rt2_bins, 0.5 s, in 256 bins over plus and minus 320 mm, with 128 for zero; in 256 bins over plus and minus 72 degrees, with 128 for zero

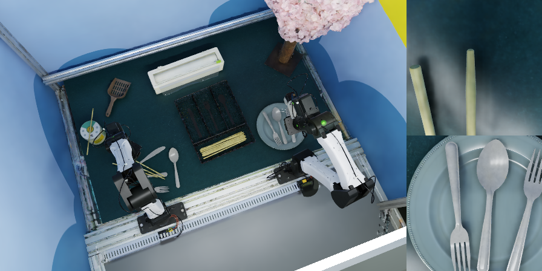R 164 -293 189, 39 0 -92, 0 -100 0, 22. L 274 348 30, -2 0 -100, 67 -74 -1, 15. Camera -124 168 1364, 28 -10 -95, -33 -94 0

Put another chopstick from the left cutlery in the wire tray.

0 128 128 128 128 128 128 192 128 128 122 128 128 128 215
